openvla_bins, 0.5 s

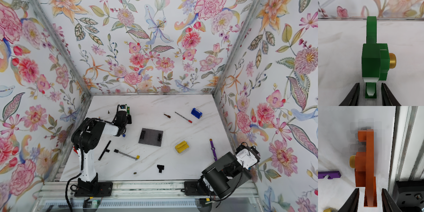R 371 378 790, -16 62 77, -8 77 -63, 35. L -254 73 1058, -2 -35 94, 100 -2 1, 34. Camera 901, 0 -64 -77

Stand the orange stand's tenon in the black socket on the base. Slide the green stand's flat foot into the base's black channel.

128 128 128 129 128 129 82 128 128 128 128 128 128 81
